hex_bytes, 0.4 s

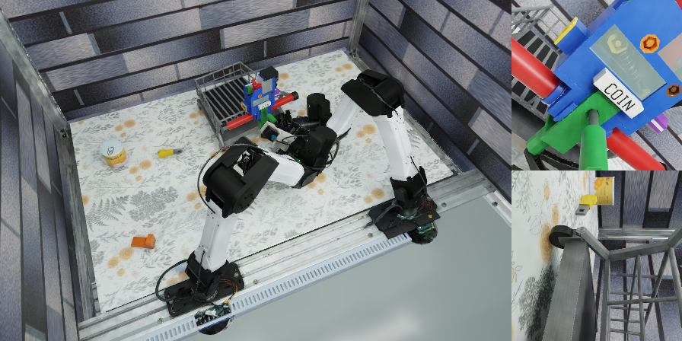R 26 890 808, -99 11 -10, -11 -99 2, 38. L 63 782 732, -50 9 86, 58 -71 40, 0. Camera 955, 0 81 59, 100 0 0

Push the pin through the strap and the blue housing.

80080080080080080095C7F280D85B7F77FD7FEFFF
